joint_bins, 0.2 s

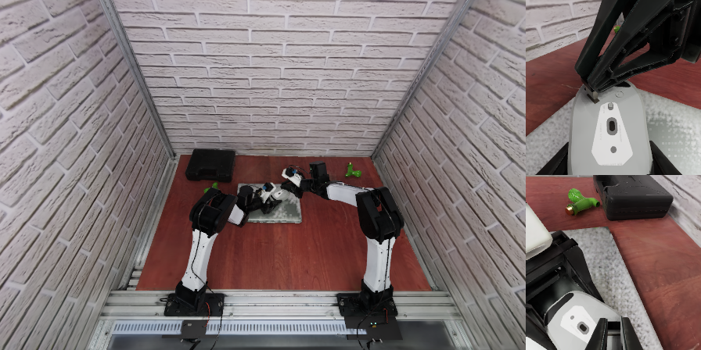R joints 19 119 76 4 -41 -38, 463 -33 92, 34 81 -47, 94 -32 12, 14. L joints -24 130 56 57 33 11, 435 4 39, 50 -83 -24, -86 -51 -1, 59. Camera -130 81 879, 64 -2 -77, 0 -100 2

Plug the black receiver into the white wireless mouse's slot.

128 130 127 131 128 128 0 128 128 128 128 128 128 51
